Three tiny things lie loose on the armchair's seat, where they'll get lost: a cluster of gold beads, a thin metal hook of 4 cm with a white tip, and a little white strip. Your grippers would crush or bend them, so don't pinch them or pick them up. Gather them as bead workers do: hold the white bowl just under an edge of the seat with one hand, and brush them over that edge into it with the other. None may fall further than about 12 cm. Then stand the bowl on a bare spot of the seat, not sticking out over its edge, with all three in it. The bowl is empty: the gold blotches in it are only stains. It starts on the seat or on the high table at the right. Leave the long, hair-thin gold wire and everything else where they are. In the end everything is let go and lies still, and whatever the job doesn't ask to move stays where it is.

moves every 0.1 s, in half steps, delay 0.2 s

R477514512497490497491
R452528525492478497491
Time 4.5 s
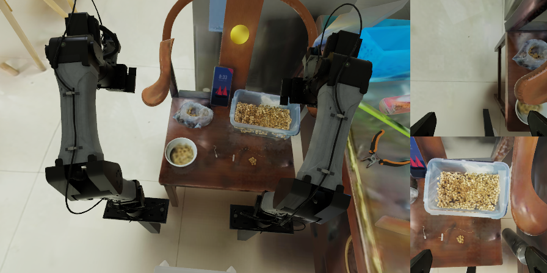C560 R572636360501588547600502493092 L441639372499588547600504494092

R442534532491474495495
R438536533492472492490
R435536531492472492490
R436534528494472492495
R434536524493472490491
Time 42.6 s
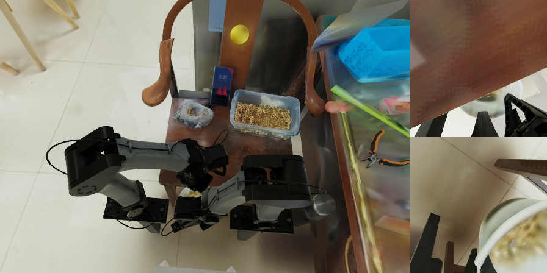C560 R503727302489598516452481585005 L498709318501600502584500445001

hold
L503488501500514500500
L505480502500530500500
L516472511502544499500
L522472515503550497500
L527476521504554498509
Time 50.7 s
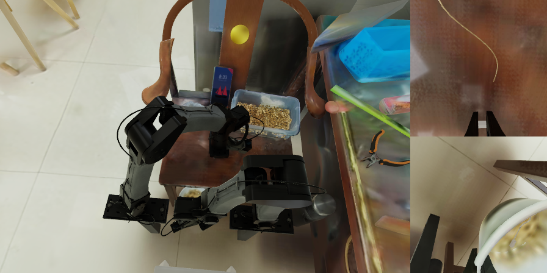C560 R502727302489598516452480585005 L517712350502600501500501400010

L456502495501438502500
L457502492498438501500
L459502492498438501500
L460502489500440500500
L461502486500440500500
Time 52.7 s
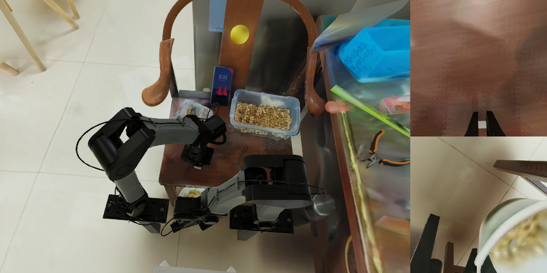C560 R502727302489598516452480585005 L499712338500600501596500473010

L481508445498492501500
L480508450498492501500
L479508452498492501500
L478510449
L480510459498494501500
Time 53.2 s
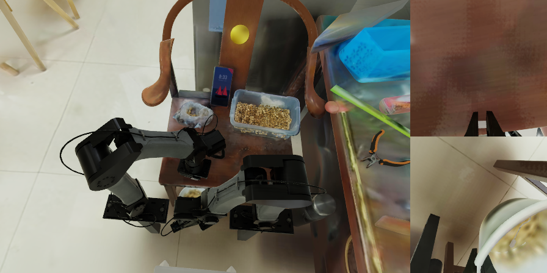C560 R502727302489598516452480585005 L497712328500600502597501475010

L482510464497494503500
L481510467497496503500
L481510467
L477510467
L477510467497496503500
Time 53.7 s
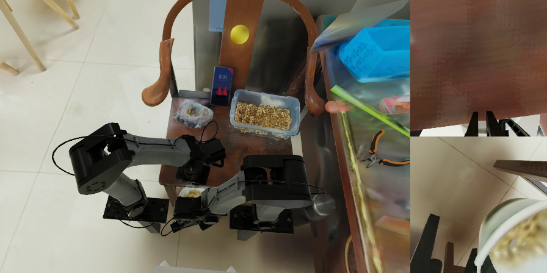C560 R502727302489598516452480585005 L496712323500600503597501475010

L477510467496496502500
L479510472496496502500
L482510478495496504500
L483510481495498504500
L484510483
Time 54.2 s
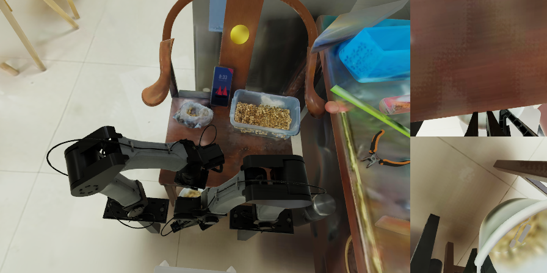C560 R502727302489598516452480585005 L495712320500600503597501476010

L484510483
L484510483
L484510483
L482510484
L482510484
L482510484
L482510484
L483510486
L485510485
L486510489
L486510489
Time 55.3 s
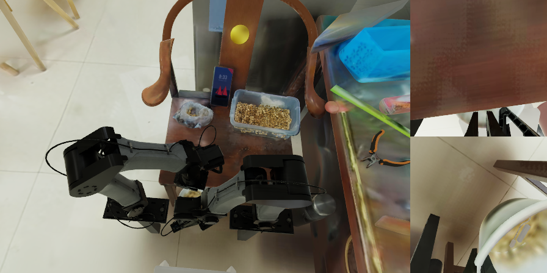C560 R502727302489598516452480585005 L495712319501600503597500476010

L493490494496514502500
L501470497498530501500
L518460507500544496500
L549452522504550485500
L566452530505554482511
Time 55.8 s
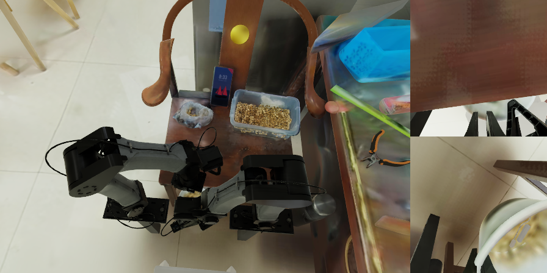C560 R502727302489598516452480585005 L492711317496600499595504470010

L566458532505556487511
L571468537504556489505
L574472540505556491500
L579474542505556491500
L585474544506556489500
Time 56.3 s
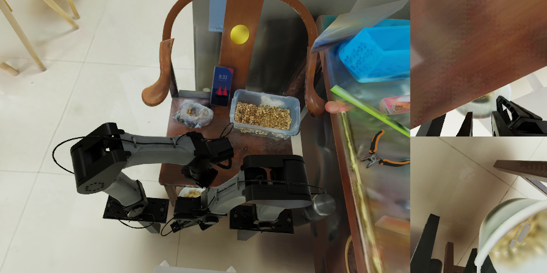C560 R502727302489598516452480585005 L503705321503600500581498442020

L588476547506556489500
L591478548507554491500
L566484537506540493500
L563486536505540491500
L570484540505544491500
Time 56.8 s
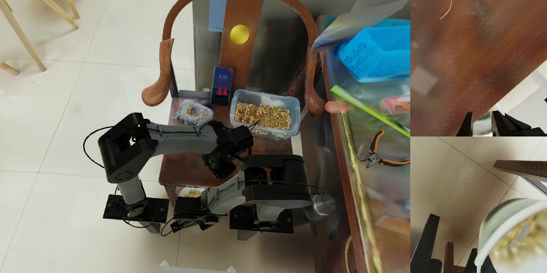C560 R502727302489598516452480585005 L519702328507600501558496419020

L562486536505536491500
L567486539507538491500
L572488541507542491500
L562488536506534493500
L559490535506536493500
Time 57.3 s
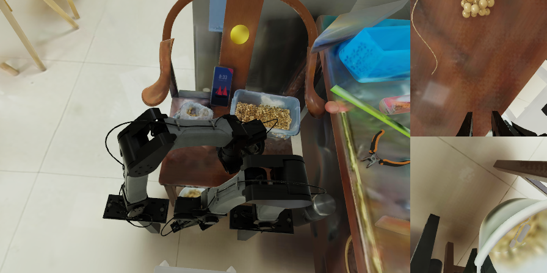C560 R502727302489598516452480585005 L530701333510600500538497408020

L559490535508538492500
L556492534507534491500
L548492531505534491500
L546492530506532493500
L546492530506530493500
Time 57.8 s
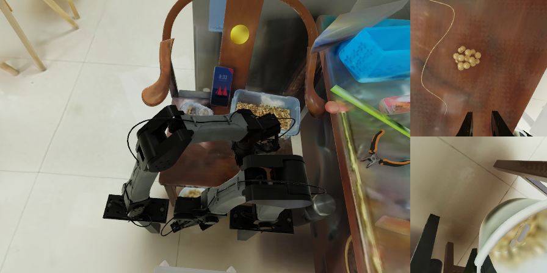C560 R502727302489598516452480585005 L541701338513599501517498402020

L537494525506526493500
L532494523504524494500
L529492522504522494500
L529494522504522494500
L527494521504520494500
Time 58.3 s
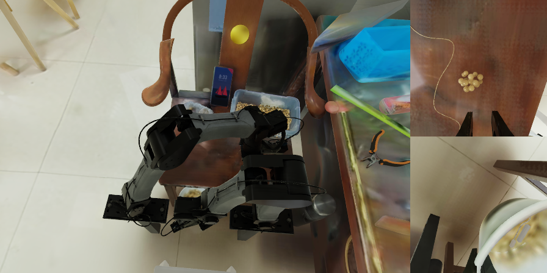C560 R502727302489598516452480585005 L547700341515599501501500400020

L527494521504520494500
L524494520504518494500
L519494518502512495500
L513496516500508496500
L512496517500504496500
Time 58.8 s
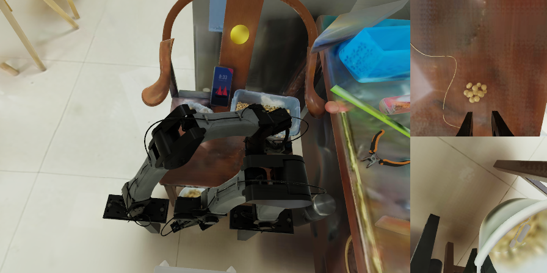C560 R502727302489598516452480585005 L550700342517599501490502401020

L512496517
L511496515
L510496513
L510496513
L508496514
L508496514
L508496514
L508496514
L508496514
L509496511
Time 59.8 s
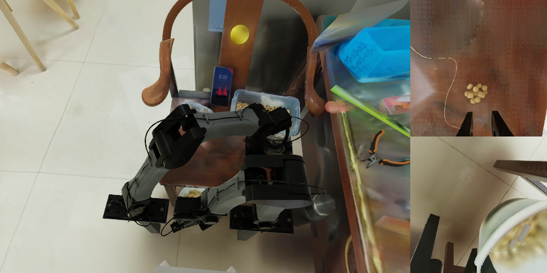C560 R502727302489598516452480585005 L550700342517599500488502401020

L507498506
L505500502
L503500501
hold
hold
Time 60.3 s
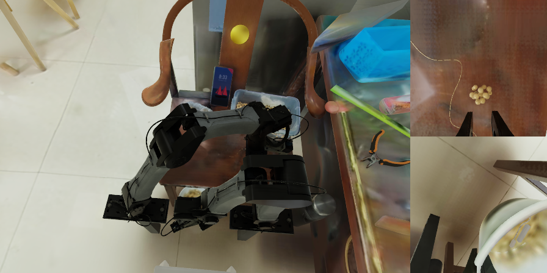C560 R502727302489598516452480585005 L551700344518598500487502401020

hold
L518506496
L534512492500496500500
L546530491502494499500
L550546489502494499500
L529558485502494504500
L506562489502492506500
L495546493502492506500
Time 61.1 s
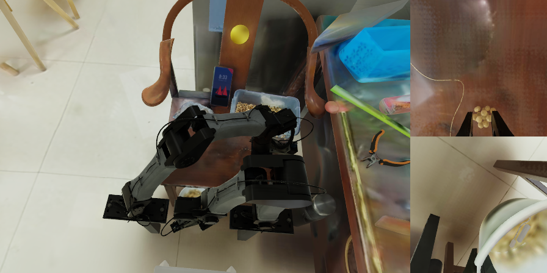C560 R502727302489598516452480585005 L557705344518598500488502401020

L487540490501494506500
L479520496502496504500
L470504500504498500500
L461498506504488500500
L453494507503478503500
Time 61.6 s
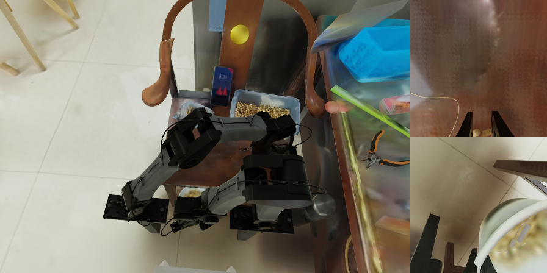C560 R502727302489598516452480585005 L558711343518598500490502401020

L453494512503464503500
L458494514503452501500
L460494513503444501500
L459494511503440501500
L459494511503438503500
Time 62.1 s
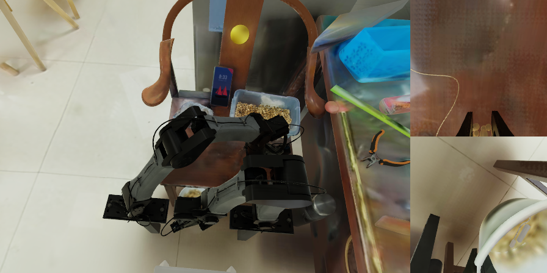C560 R502727302489598516452480585005 L553712344519598502504502400020

L458494509503436503500
L451494502503452503500
L440494493505466502500
L430496485503480503500
L426496480504486505500
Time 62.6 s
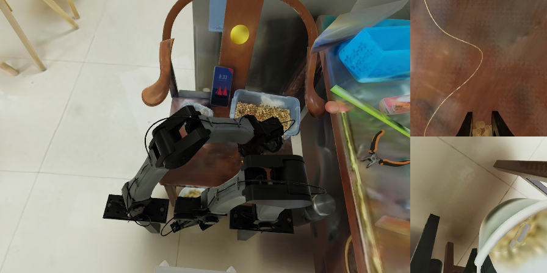C560 R502727302489598516452480585005 L547712344517598507533501406020

L425496478502490506500
L428496479502492506500
L428496479502492506500
L427496477502494506500
L427496477504494505500
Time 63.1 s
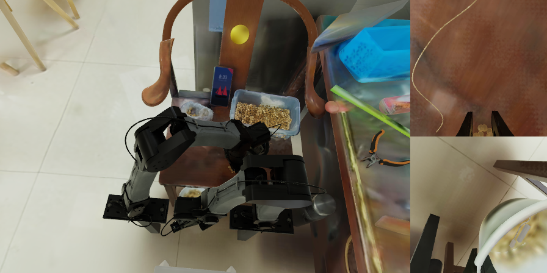C560 R502727302489598516452480585005 L535712339513599507537501407020

L429498476504494505500
L430496478504494505500
L430498478502494506500
L429498476502496506500
L426498475502496506500
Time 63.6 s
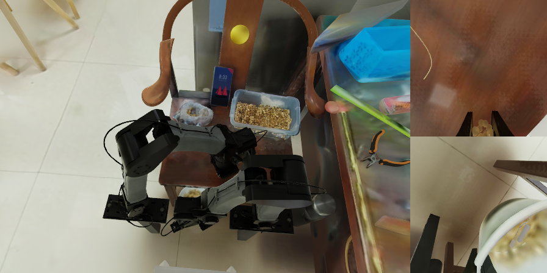C560 R502727302489598516452480585005 L522712333509599505538501407020

L422500475502492506500
L422500475501490508500
L436498482502474506500
L450500491502460504500
L459498496503448503500
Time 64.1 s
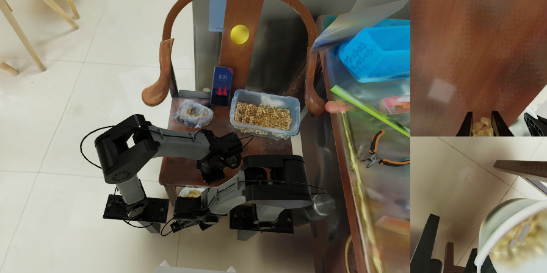C560 R502727302489598516452480585005 L510712328506600504539501408020

L460500498503442503500
L459500496503440503500
L459500496503438503500
L460500493502438506500
L459502492502438506500
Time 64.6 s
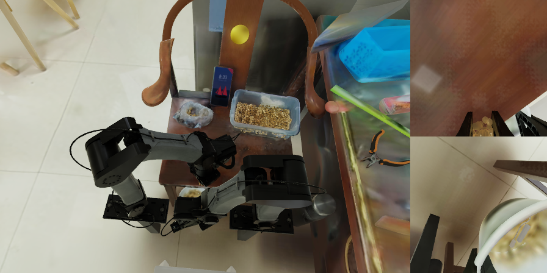C560 R502727302489598516452480585005 L505712326504600504563501422020

L462502484502450504500
L465502474500460504500
L466502467499474503500
L471502463497486503500
L473502468497492503500
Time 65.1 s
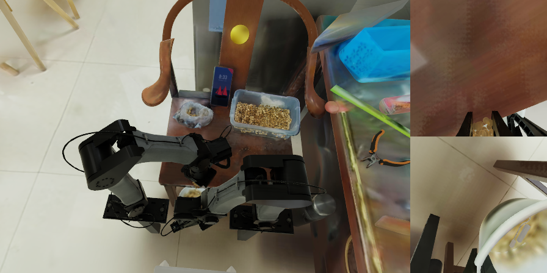C560 R502727302489598516452480585005 L500712323500600502583501444020

L489484479499494498500
L499466487504496494500
L503468492506496493500
L508476499506496493500
L507486501504496494500
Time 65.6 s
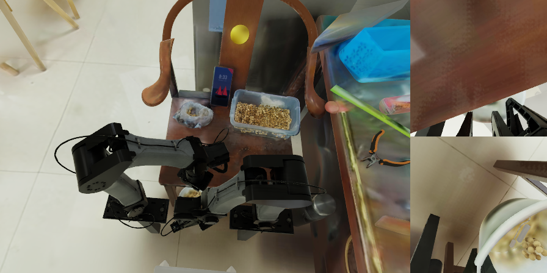C560 R502727302489598516452480585005 L497710319499600500585501447020

L504488500505498496500
L504488500505498496500
L504488500505498496500
L504490500505498496500
L504490500504498494500
L504490500505498496500
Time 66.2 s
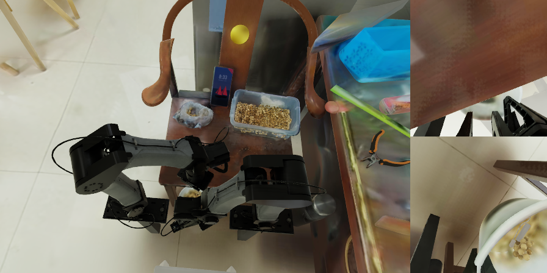C560 R502727302489598516452480585005 L498709319499600500585501447020

L503492501
L503494501
L503492501
L503492501
L503494501
L503494501
L503494501
L503494501
L503494501
L501494502
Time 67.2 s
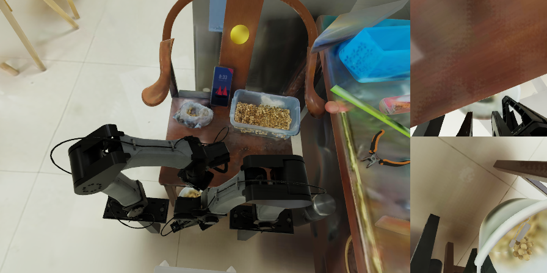C560 R502727302489598516452480585005 L498708319500600501585500448020

L500496504
L499498503
hold
L497500503
L498500505
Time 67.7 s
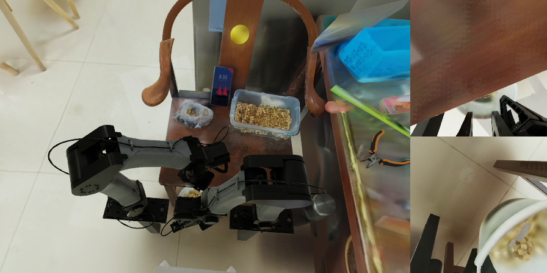C560 R502727302489598516452480585005 L499708318502600501586499448020

L498500505
R500502489 L483474507
R499504478 L470446511
R499504472 L469426518
R501500471 L462436532508496494500
R500498470500506500500 L446454537509492496500
R498494470499508498500 L433466538508490499500
R495470483500508500500 L426480541509488500500
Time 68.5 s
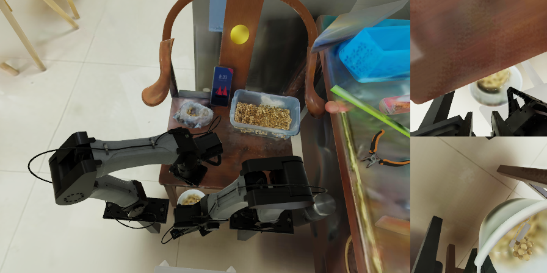C560 R502727297488598515449481584005 L492697320502600502588499452020

R492446492501508502500 L420492541510488502500
R486428497501506506500 L414502537509488505500
R477422497500504509500 L407512532506488508500
R480424498501504508500 L406514530504488509500
R484424498501502506500 L407514527504490509500
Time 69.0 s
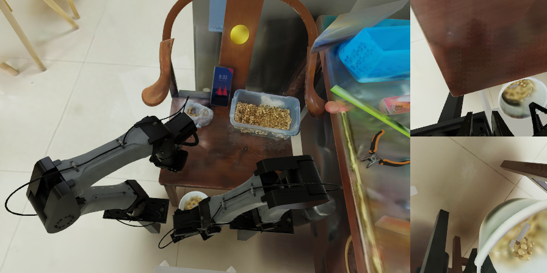C560 R504719294491598515450482585005 L478690329505599510594498466020

R484424498501502506500 L408512525504492509500
R484422498501502508500 L408512525503492507500
R484422498501502508500 L410514524501494508500
R486418508501502506500 L440518507497502508500
R486414519501502506500 L474518496495510504500
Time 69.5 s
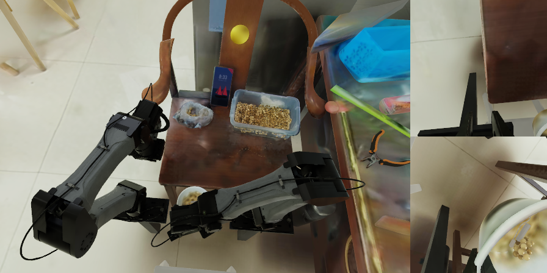C560 R503704294491598516451482585005 L460689338501599517599501485020

R487430521501502506500 L492518492494512502500
R489456546501500506500 L496518491494508501500
R495480570 L496518491494504501500
R501488567 L497518493494502501500
R501494567500492500500 L496518491494502501500
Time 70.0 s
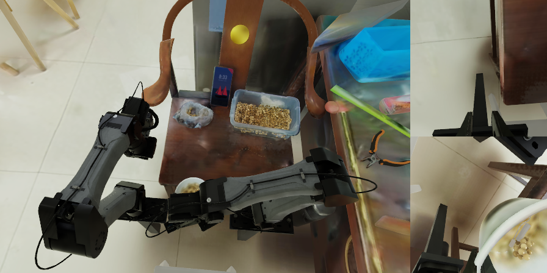C560 R502692299489598516454480587005 L455689339499598517599504483020

R501498574500490500500 L494518492494502501500
R502502565500490500500 L496518491494502501500
R505504566497488499500 L497518493494502501500
R504508570497488497500 L497518493494502501500
R506508563497488497500 L497518493494502501500
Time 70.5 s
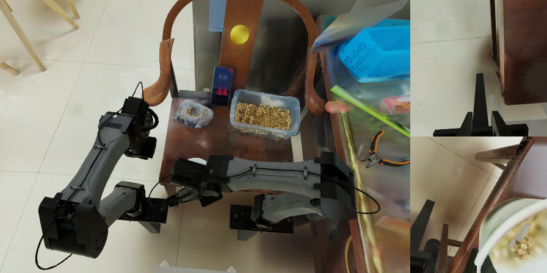C560 R503691314489598519457478587005 L454689339499598517598504483020

R503514562496486495500 L496518491494502501500
R498512562495486498500 L496518491494502501500
R496512556496488500500 L497518493494502501500
R493518540496488502500 L497518493494502501500
R492526527496490502500 L496518491494502501500
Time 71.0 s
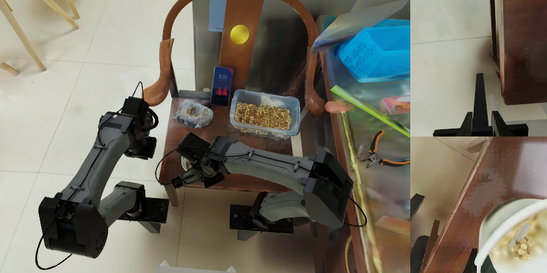C560 R505693329490598518456479587005 L454689339499598517598504483020

R495532518496492500500 L497518493494502501500
R503532507492496497500 L497518493494502501500
R510536498491496495500 L496518491494502501500
R510538493491498495500 L497518493494502501500
R512538493491498495500 L497518493494502501500
